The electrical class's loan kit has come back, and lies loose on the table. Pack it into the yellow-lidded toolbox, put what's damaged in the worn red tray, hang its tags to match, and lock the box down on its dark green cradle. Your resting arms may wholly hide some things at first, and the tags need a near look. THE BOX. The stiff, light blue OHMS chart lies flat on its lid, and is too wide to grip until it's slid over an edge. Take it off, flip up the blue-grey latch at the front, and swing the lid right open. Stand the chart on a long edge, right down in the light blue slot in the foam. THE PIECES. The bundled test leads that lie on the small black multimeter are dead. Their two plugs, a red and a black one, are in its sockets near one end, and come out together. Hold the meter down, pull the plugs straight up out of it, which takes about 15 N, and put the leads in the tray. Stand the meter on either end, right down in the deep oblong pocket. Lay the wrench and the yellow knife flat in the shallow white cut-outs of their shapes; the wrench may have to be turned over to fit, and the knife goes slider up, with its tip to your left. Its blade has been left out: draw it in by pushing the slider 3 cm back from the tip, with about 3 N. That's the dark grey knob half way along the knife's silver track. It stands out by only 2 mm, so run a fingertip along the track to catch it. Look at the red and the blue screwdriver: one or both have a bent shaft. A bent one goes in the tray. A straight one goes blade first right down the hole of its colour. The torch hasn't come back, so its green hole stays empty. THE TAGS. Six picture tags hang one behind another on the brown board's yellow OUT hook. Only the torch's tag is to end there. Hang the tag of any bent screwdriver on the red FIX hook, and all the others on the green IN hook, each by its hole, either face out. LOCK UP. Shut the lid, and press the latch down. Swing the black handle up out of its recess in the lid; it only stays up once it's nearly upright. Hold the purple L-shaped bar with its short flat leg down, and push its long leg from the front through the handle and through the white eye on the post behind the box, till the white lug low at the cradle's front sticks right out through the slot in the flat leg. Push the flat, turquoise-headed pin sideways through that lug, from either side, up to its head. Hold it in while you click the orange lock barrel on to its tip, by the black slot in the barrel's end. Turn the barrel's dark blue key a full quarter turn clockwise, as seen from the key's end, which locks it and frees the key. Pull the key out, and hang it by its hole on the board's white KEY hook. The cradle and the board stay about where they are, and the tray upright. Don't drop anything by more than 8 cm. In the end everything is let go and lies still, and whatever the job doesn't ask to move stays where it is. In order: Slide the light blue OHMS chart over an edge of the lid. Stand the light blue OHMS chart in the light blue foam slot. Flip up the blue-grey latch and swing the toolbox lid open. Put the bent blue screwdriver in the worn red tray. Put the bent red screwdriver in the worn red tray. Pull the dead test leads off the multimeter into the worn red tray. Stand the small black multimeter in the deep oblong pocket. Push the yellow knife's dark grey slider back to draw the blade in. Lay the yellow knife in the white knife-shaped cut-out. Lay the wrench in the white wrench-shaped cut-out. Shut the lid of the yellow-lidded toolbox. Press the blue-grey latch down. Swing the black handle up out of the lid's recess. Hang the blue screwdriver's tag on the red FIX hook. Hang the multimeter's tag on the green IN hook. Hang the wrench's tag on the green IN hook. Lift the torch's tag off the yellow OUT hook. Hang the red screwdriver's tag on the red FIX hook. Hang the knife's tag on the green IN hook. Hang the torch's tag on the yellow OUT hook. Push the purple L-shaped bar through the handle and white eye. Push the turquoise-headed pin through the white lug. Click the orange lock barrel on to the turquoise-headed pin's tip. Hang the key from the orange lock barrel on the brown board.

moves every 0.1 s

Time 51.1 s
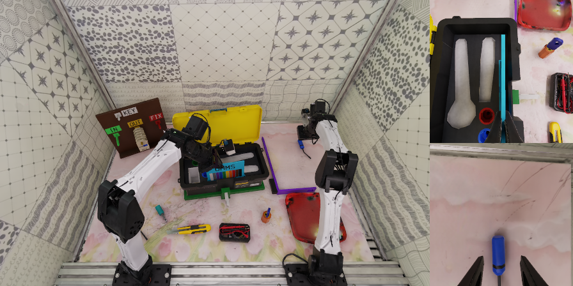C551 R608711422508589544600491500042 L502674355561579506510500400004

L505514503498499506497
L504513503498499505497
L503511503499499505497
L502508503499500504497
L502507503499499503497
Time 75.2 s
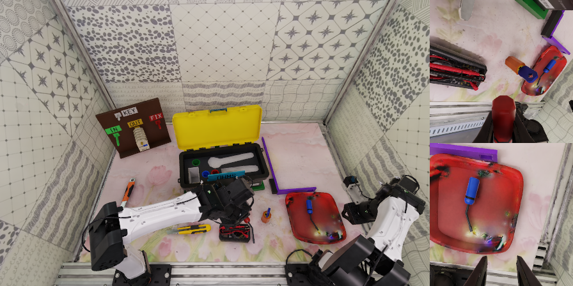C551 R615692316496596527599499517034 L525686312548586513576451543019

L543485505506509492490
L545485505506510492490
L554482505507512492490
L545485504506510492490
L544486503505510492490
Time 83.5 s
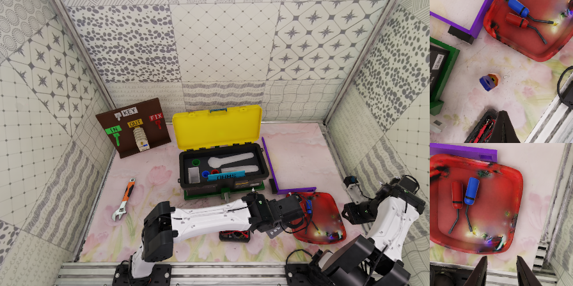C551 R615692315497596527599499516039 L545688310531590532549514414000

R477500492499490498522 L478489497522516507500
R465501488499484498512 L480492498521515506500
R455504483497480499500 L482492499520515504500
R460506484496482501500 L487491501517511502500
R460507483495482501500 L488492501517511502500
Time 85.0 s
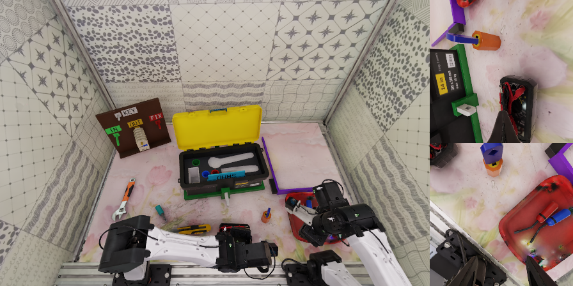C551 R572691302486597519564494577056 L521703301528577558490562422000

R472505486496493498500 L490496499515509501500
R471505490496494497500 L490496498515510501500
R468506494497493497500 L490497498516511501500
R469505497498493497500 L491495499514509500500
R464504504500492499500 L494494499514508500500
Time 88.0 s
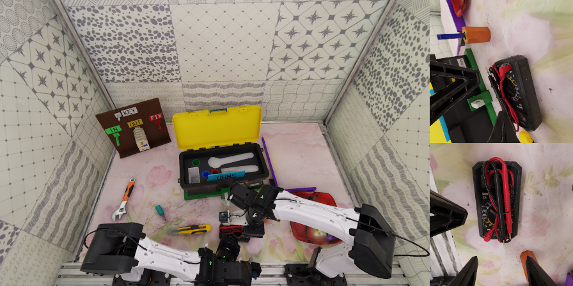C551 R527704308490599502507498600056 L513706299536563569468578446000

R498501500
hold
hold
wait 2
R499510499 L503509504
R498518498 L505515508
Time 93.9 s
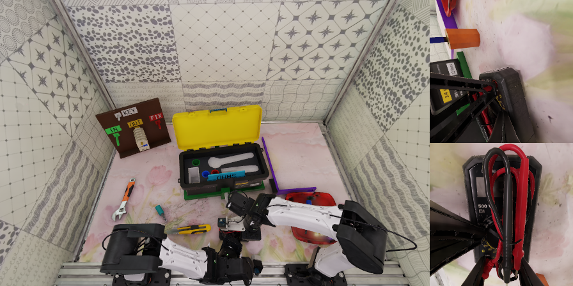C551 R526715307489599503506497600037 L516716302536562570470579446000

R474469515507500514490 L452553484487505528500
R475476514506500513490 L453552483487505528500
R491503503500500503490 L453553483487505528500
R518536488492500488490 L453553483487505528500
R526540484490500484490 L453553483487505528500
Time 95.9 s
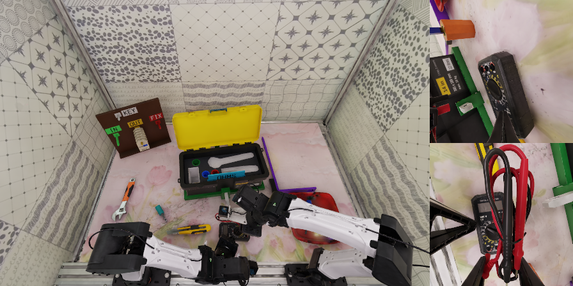C551 R522698309469594514522493597037 L511711300534567566465574442007

R543475482496525498490 L496469499484500486540
R535486486496520496490 L499479501486500488540
R535486486496520496490 L497486502485501488540
R536482486496521497490 L497488500484502487540
R530482489498518498490 L498487500487502488523
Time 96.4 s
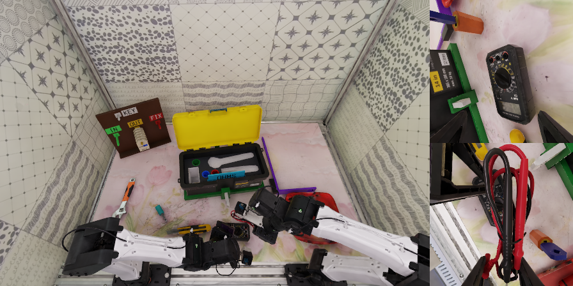C551 R534690303472595516546499589037 L507707303540575553474564428083

R532478490499519499490 L502482499486503485507
R534477490498522499490 L503482499484504484500
R529482493499518499490 L503484500487503486500
R534485495499519499490 L505483499486503484500
R541490497498521498490 L505485498485504483500
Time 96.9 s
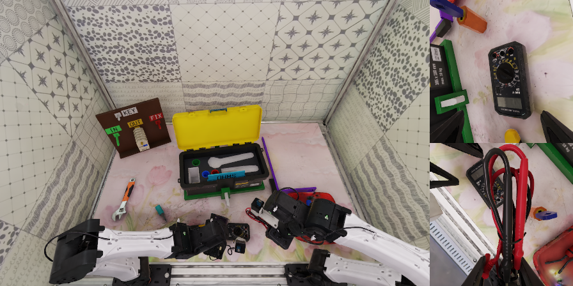C551 R543684299474595518564503577037 L504706305549579538482552416087

R548495501498524497490 L503486501483504481500
R552500503497524497490 L503485502483504480500
R541504501497518496490 L508483498487506482500
R539514501496514495490 L510484496488506483500
R538519500495510495490 L510484497489506483500
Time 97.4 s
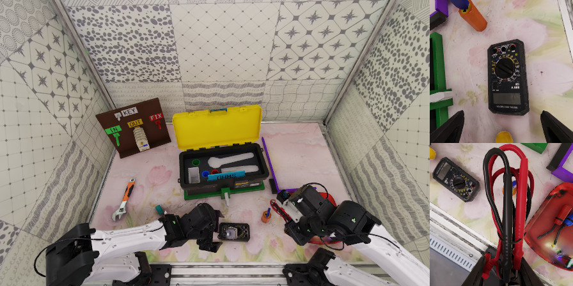C551 R560683301481595523584504553037 L501708307559578521489533406087

R540522503495511495490 L508486499489505483500
R539521504496509495490 L507487500489505483500
R537521504496506496490 L507488500490506483500
R537523505496506497490 L507489500490506483500
R537522506496505497490 L506491500490506483500
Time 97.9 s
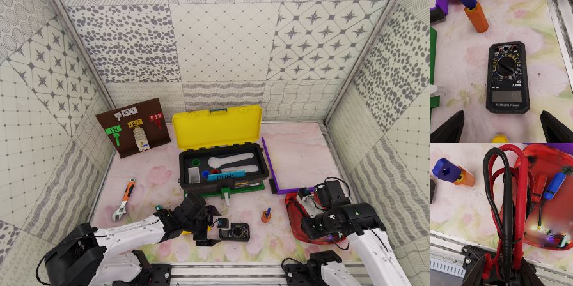C551 R577691304491598520596503529037 L499710309568573508494517402087

R535522509497504497490 L507490500489506483500
R535522511497504497490 L507489501490506483500
R536523512498505498490 L507488501492506484500
R537522512498506497490 L507488500493506484500
R537522513498506497490 L507488500494505485500
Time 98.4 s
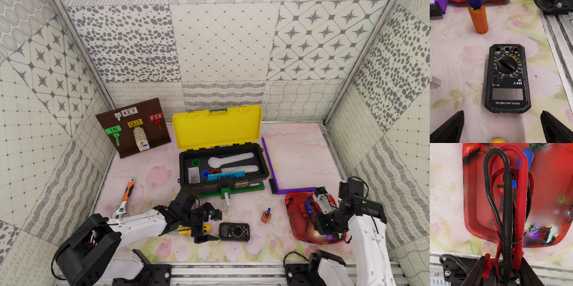C551 R592700307496599514599502511037 L498712311577564496495500400087

R537523513498506497490 L507487499497505488500
R536523512499507496490 L508485498501505491500
R531521509499505496490 L508484498503504492500
R522520506500503496490 L507486500504503494500
R516520504500501496490 L507487500504503495500
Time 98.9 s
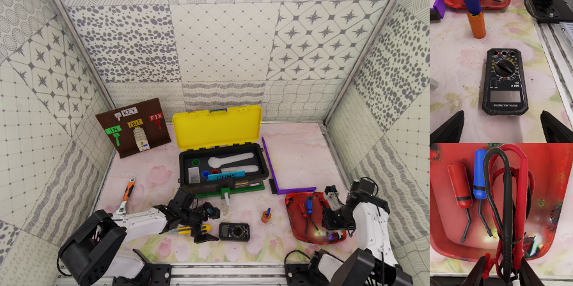C551 R603708311498599512600502500037 L498712310580559492493496400087

R511520501499500497490 L506488500504502495500
R508514499499499497490 L505489501504502496500
R506512499 L504490501503501496500
R504511497 L503494501502501498500
R503513496 L502497500
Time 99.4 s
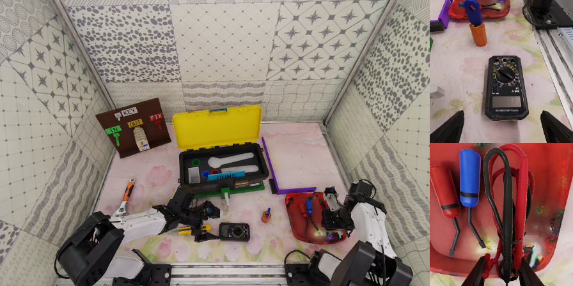C551 R604713313500599513600500499037 L499709311582556493491499400087

R503513495
R503513496
R503512496
R502509496
R502506495
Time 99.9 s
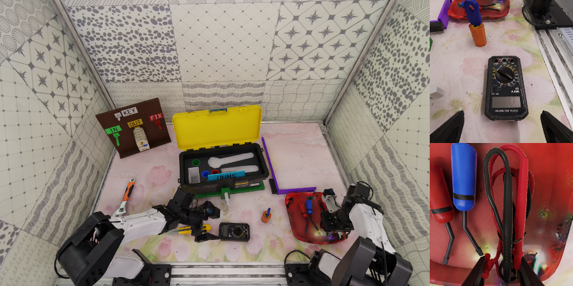C551 R605716313500599513600500499037 L499709311582556492491499400087

R502504495
R501504494
R501504494497499499490
R501504493497499499490
R501503494
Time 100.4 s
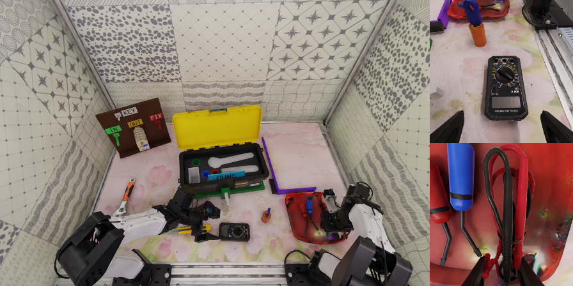C551 R605717312501599512600499499037 L499709311582556492491499400087

R500502496
R500501497
hold
hold
hold
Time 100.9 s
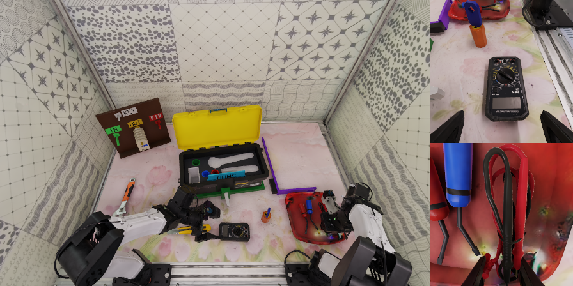C551 R605717312501599511600499500037 L500709311582556492491500400087

hold
R500500500500500501520 L504511498500499499500
R500500500500500500520 L510522497501498498500
R500490501500500500518 L511530496500497498500
R499482501 L508531497499496499500
R500475501 L507520503501495497500
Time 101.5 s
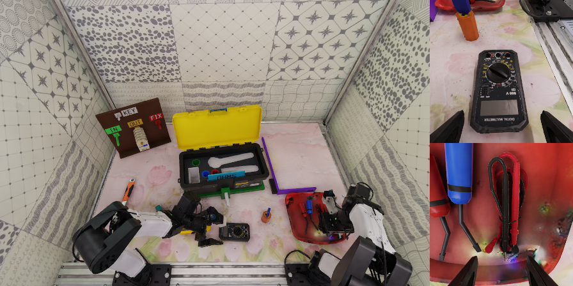C551 R605716311501600510600499500056 L503717308582556491490499401087

R501478503 L506509506502495497500
R500480501 L504508504501496498500
R498484499 L502509502500497499500
R499483500 L500512500
R500483501 L498513499498497501500
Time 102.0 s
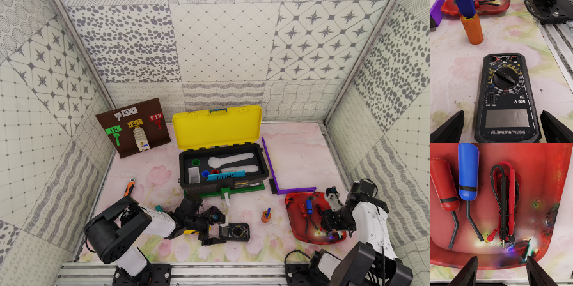C551 R605710311501599510600499500056 L505718310584553494491503400087

R500483501 L497512498498497501500
R500484501 L497513498498498501500
R500483502 L497514498498498501500
R501486502 L497512498498498501500
R501489502 L497509497498498501500
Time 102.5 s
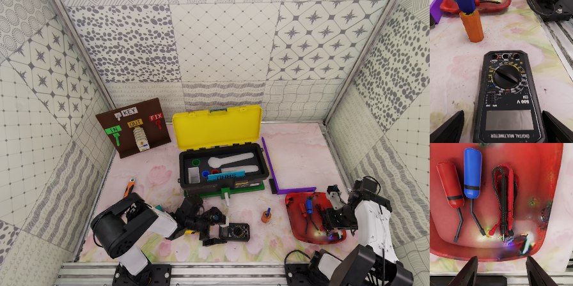C551 R605707311501600510600499500056 L506720310585553495492503400087

R500492501 L496508497498498501500
R501492502 L495508497497498502500
R501492502 L495509497497498502500
R501494503 L495509496497498502500
R501496502 L495508497497498502500
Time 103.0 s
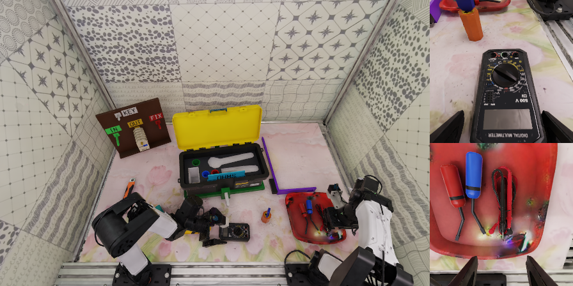C551 R605705311501599511600499500056 L505721309584553495492502400087

R500499500 L497505499
hold
hold
hold
hold
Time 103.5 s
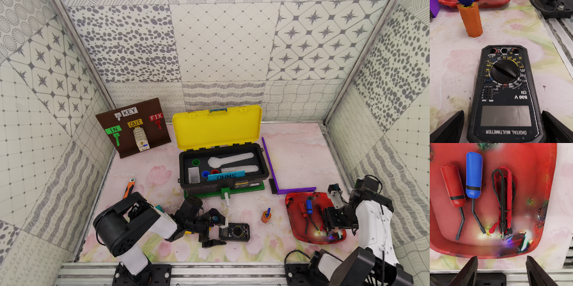C551 R605705311501599511600499500056 L505722309584554495493501400087

L500500500500500500460
L500500500500500500460
L500500500500500500460
L500500500500500500460
L500500500500500500460
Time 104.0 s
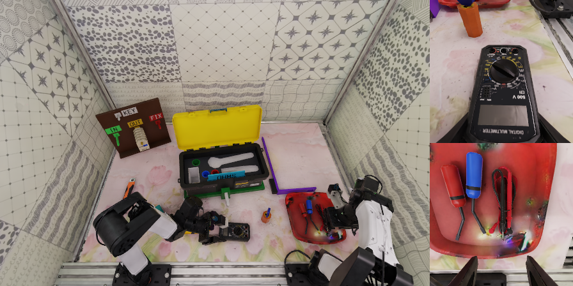C551 R605705311501599511600499500056 L505722309584554495493501400065

L500500500500500500460
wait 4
L500488500
L499475500
L499461503496496500490
L500450507493493498490
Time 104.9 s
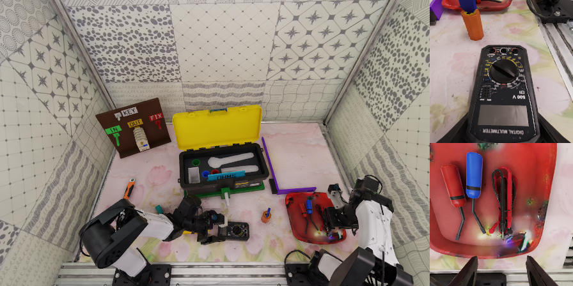C551 R605705311501599511600499500056 L504716309584555496496499400065

L502461507493495498490
L500468508488492499490
L497471510482488500490
L498463513480485499490
L500453517481483496490
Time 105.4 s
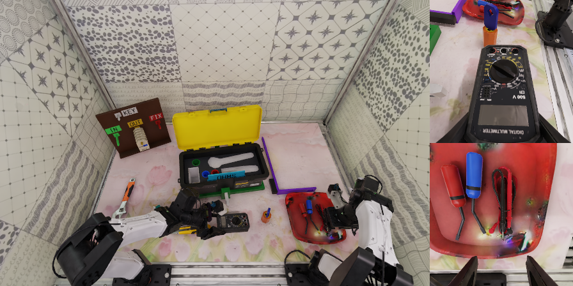C551 R605705311501599511600499500056 L503705312584555499510482402065

L500452517481483496490
L498455516479482496490
R488500496500500501536 L497455515478482497490
R476500493500499501536 L497454515479482497490
R463501488500500502520 L498456514482484497490
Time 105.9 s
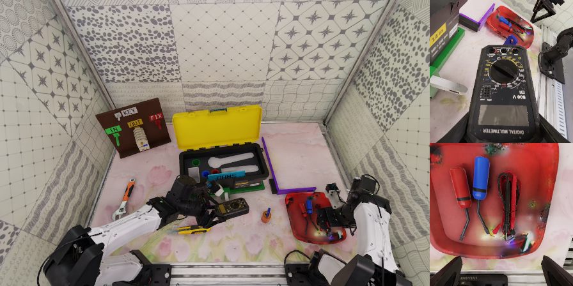C551 R602704312502599514600497504091 L503692318584554504531458415065

R455504482497502503500 L498460512484486496490
R454506478495504504500 L498464510486487496490
R469506481495507503500 L498470507490491497490
R471506481494509503500 L499467509492491496490
R468505481495509503500 L499464510493490496490
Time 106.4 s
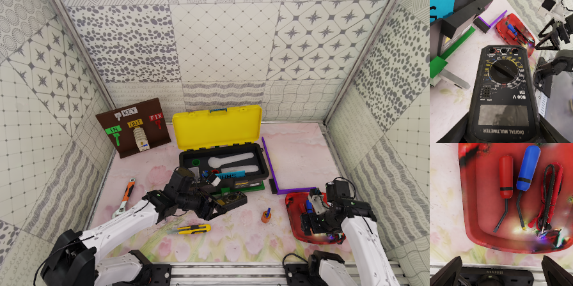C551 R586704307499599514600500508092 L502686321583556506543443430065

R459505480495506503500 L499460512492489495490
R472504483495508502500 L499463510495492495490
R474504484495511501500 L499463510495491495490
R472505485495512500500 L498463509493491496490
R462505483496508501500 L498459510492489496490
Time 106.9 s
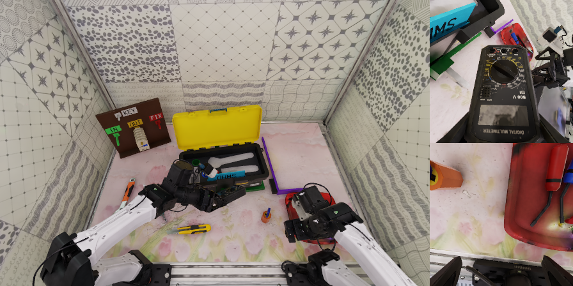C551 R570704302494599512599504514092 L501678324582557509551435444065

R475505488496511500500 L499463510495492495490
R476504494497513500500 L499466509495491496490
R471504498498513500500 L498467509493491496490
R459503498499508501500 L498463510491489496490
R468499503501509501500 L499467510495492496490
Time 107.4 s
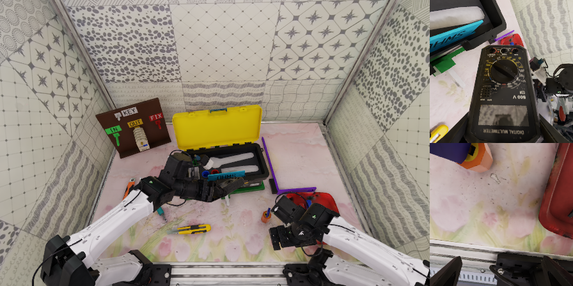C551 R558706296496600504599504513092 L501670327581557512556428458065

R466498508503510503500 L498469509494491497490
R463498509503509503500 L497471509492491497490
R455499508502505503500 L497466511490489497490
R465499508502505503500 L498469509494492497490
R464501510502505503500 L498469508494491497490
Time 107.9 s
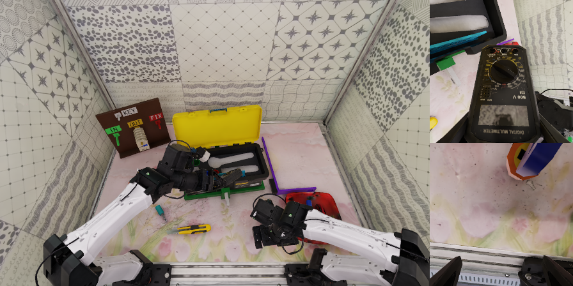C551 R544707297495600504599505509092 L500663330580558514560424474065

R461500510502505503500 L497470507492491497490
R455502510501503503500 L497468509491490497490
R463502510502503503500 L497470509494491497490
R469501509502503503500 L497473507495492497490
R473500508501503503500 L497476505495493498490
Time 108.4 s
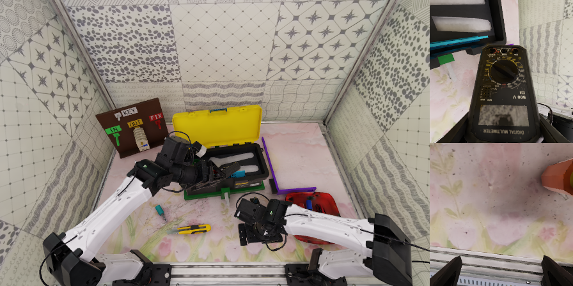C551 R532707300493600504599506509092 L500657333579560516561422490065

R474501507501502502500 L497476505496494497490
R476502506 L498476505497495497490
R480502504 L498478504499496497490
R483501504 L498479504500496497490
R485501504 L498480504500497497490
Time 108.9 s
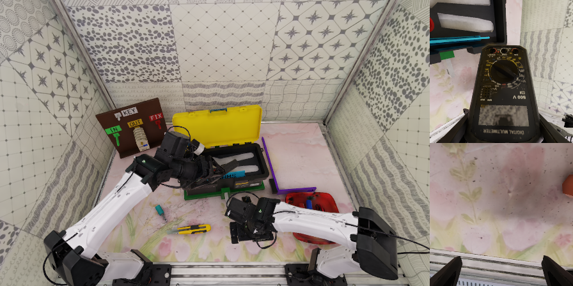C551 R525708301492600505599507509092 L500654334578561516562421500065

R486501503500502501500 L498480504501497497490
R486502503 L499479504501497497490
R486502503 L499479504502497497490
R489501502 L499480503502498497490
R492501501 L499482503503499497490
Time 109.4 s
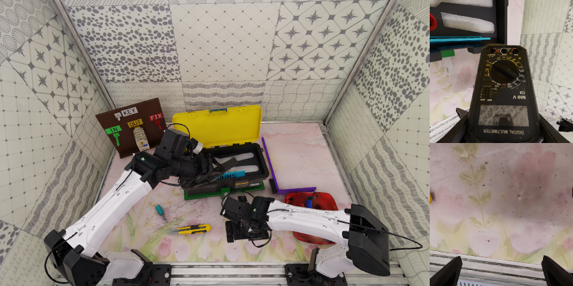C551 R522708302492600505599508509092 L499652335577562516562421505065

R494501501 L499483502504500497490
R495501501 L500484502504500497490
R495501501 L500483502505500497490
R495501501 L500483502505500497490
R495501500 L500484502504500497490
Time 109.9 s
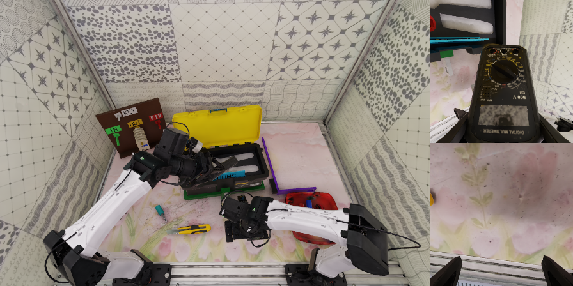C551 R521708302492600505599508508092 L499651335577561517561421504065

R497500500 L500488501503500498490
L499493500
L500496499
L500498499
L500498499
L500498499
L500498499
L500498499
L500498499
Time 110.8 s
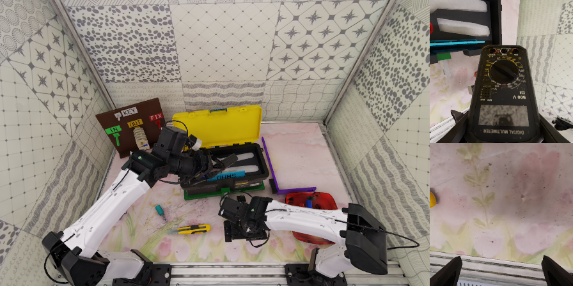C551 R520708302491599505599508507092 L499649335578560519560420503065

R486502503499499500500 L499492502497497499490
R471503505 L498486505493494499490
R459505507498498501500 L498482508489491499490
R470504503 L499491508489492501490
R470503504 L498501508485491502490
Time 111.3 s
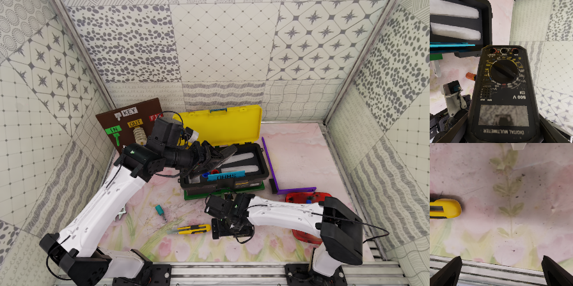C551 R509710305490599504599509509092 L499639337579557522556418509065

R467502504499499502500 L497507507482490503490
R459504505 L496503510481488503490
R472505502 L496504508485490503490
R473505502498499501500 L495505508485490503490
R470504503 L494508508484489503490
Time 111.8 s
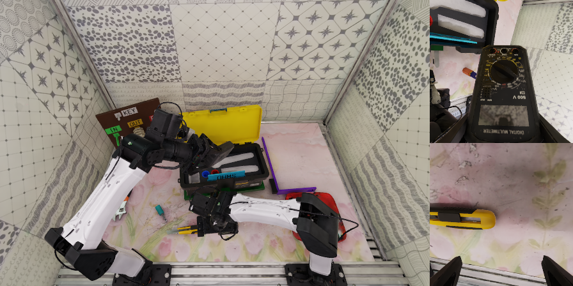C551 R495711308488599503599512511092 L498635339577559522554420526065

R461504505498499501500 L494506511482487503490
R472505502 L496509509485489503490
R477506500497499499500 L494510510482487503490
R478505501497499498500 L491511511479485503490
R483504500498499498500 L489512516476481503490
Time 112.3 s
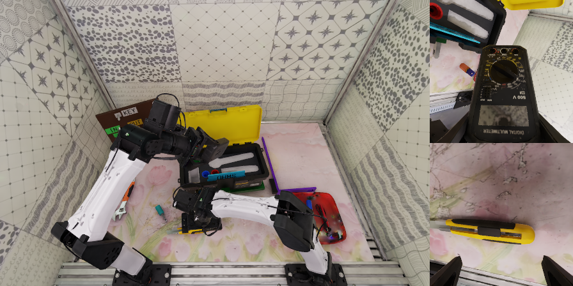C551 R480712311485599502598515512092 L496631343575562523548425545065

R493505498 L488515516475480504490
R505504495498499497500 L486522513473480504490
R506503496498500497500 L485526513473479504490
R505503497 L483532512472479504490
R504503497 L483534512473479504490
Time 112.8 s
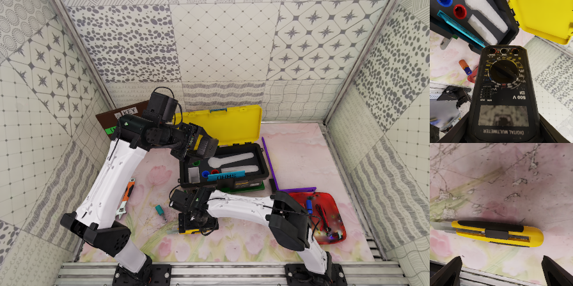C551 R479712310485599501598514512092 L491634349569568524535440572065

R503503498 L482537513473479504490
R502502498 L482539513473479504490
R501502499 L481542513473479504490
L482545512472479505490
L481547511471479505490
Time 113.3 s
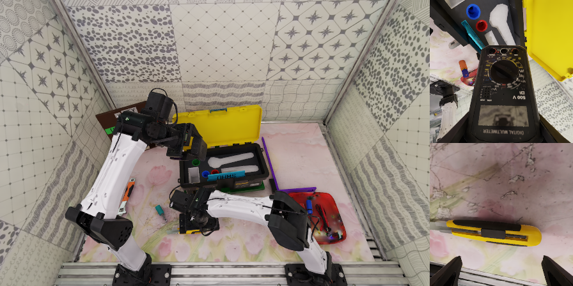C551 R480713310487599500598513512092 L484641355563574523515459590065

L481548510471479505490
L481548509471479505490
L481548507471479505490
L485549505473483504490
L488550502476486504490
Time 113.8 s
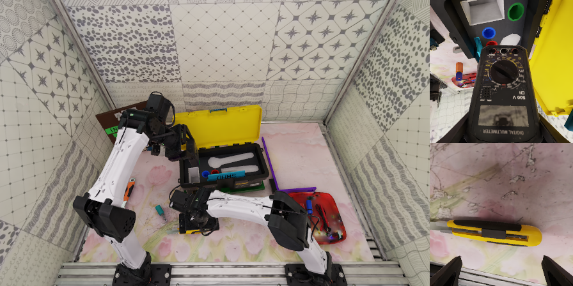C551 R479713310487599500598513512092 L478652360557580519494481598065

L491547500479490504490
L495536499484493504490
L497532499487495503490
L498532498489497503490
L497533497488497503490
